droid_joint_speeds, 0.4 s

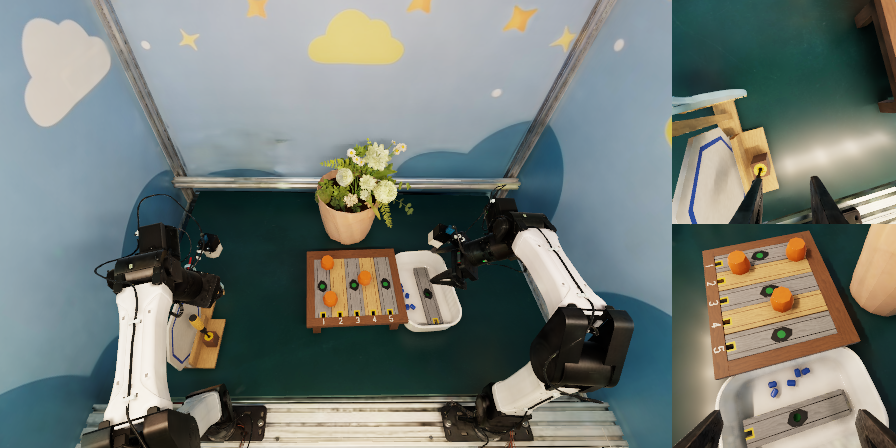R joints -3 91 81 -71 -45 -78, 314 -205 207, 14 69 -71, 98 -20 -1, 91. L joints 17 66 70 -75 15 27, 232 330 213, 37 -16 -91, -25 -97 7, 30. Camera -125 58 890, 64 -1 -77, 0 -100 2

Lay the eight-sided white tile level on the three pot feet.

[0.00, 0.00, 0.00, 0.00, 0.00, 0.00, 0.00, 0.55, -0.03, 0.04, -0.16, 0.00, 0.25, 0.68]
